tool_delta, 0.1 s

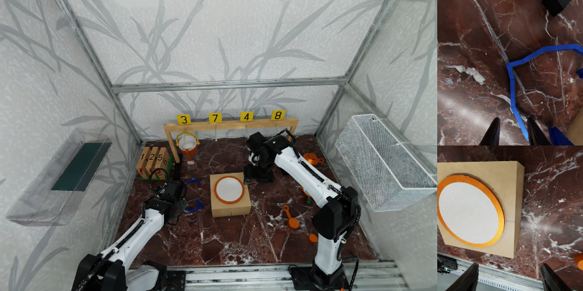R 125 688 378, -23 97 -3, 97 23 7, 63. L -212 800 323, -6 91 42, 70 -26 66, 30. Camera 869, -2 76 65, 100 3 0

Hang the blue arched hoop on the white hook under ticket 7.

R500500500500500500501 L505506526500500500501
